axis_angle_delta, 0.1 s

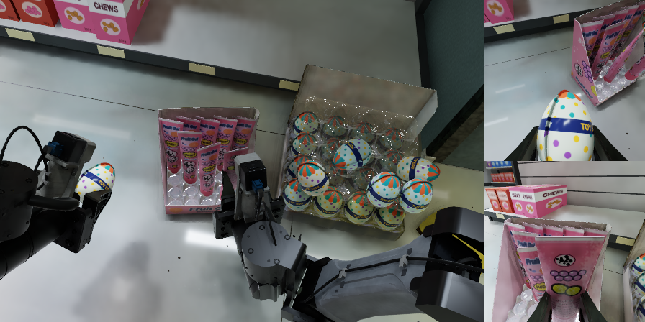R 283 -44 131, 97 23 -12, 23 -97 0, 26. L 246 164 147, 72 -38 -58, -46 -89 -1, 49. Camera -29 11 700, 51 -10 -86, -4 -99 10

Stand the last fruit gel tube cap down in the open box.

right position: 0.2 0.1 -0.6; rotation: 0.43 -0.23 -0.87 0.7; gripper: 2.0
left position: 0.0 0.0 0.0; rotation: 0.59 0.50 0.64 0.1; gripper: 4.2
